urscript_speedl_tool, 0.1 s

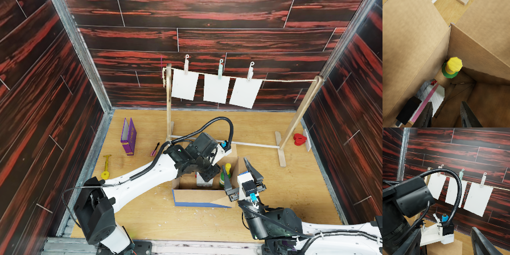R 129 535 284, -30 -27 92, 95 -21 25, 65. L 89 700 361, 52 81 28, 52 -4 -85, 37. Camera 893, 0 78 63, 100 0 0

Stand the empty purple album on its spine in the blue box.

speedl(in_tool([0.000, 0.000, 0.000, 0.00, 0.00, 0.00]), a=5) # right
rq_move(72) # right
speedl(in_tool([-0.058, -0.062, -0.113, 0.06, -0.37, -0.32]), a=5) # left
rq_move(150) # left
